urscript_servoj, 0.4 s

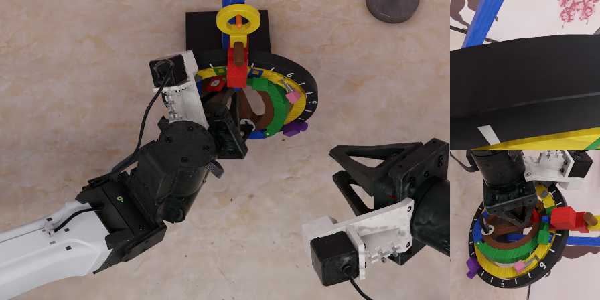R joints 45 49 70 -52 -1 -74, 181 -121 350, 60 61 -52, 55 16 82, 30. L joints -53 88 49 22 -28 -40, 334 -5 218, 89 -38 -26, -21 -84 50, 11. Camera -6 -1 845, 39 0 -92, 0 -100 0
servoj([0.7826, 0.8638, 1.2204, -0.9132, -0.0235, -1.2998]) # right
rq_move(175) # right
servoj([-0.9281, 1.5404, 0.8469, 0.3884, -0.4915, -0.7005]) # left
rq_move(224) # left

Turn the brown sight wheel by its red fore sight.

servoj([-0.9305, 1.5346, 0.8455, 0.3643, -0.4987, -0.7029]) # left
rq_move(178) # left
